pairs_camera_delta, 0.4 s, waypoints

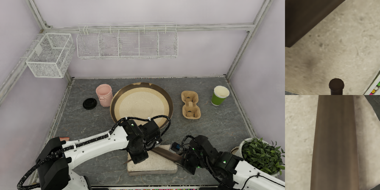R 162 300 773, -57 27 77, 42 -71 56, 31. L -20 273 750, 6 60 79, 43 70 -57, 9. Camera 877, -2 -63 -78

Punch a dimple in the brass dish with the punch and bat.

R: position x=-2 y=-1 z=-1 rotation rx=+0.0 ry=-0.5 rz=+0.1 grip=-31 | L: position x=+9 y=+10 z=+14 rotation rx=-1.9 ry=-1.4 rz=+0.9 grip=-9
